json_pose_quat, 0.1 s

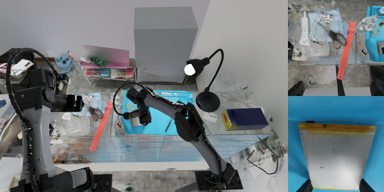R 330 38 15, -2 0 -100, 99 16 -2, 65. L 277 349 291, 44 -4 -90, -3 -100 3, 93. Camera -80 43 888, 55 -1 -84, -3 -100 -1
{"right": {"position": [0.330, 0.038, 0.015], "rotation": [0.009, -0.649, -0.760, 0.008], "gripper": 0.065}, "left": {"position": [0.277, 0.349, 0.291], "rotation": [0.017, 0.974, -0.010, 0.224], "gripper": 0.093}}

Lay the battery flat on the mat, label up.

{"right": {"position": [0.329, 0.038, 0.038], "rotation": [0.092, -0.647, -0.753, -0.072], "gripper": 0.053}, "left": {"position": [0.279, 0.315, 0.277], "rotation": [0.082, 0.952, -0.080, 0.282]}}
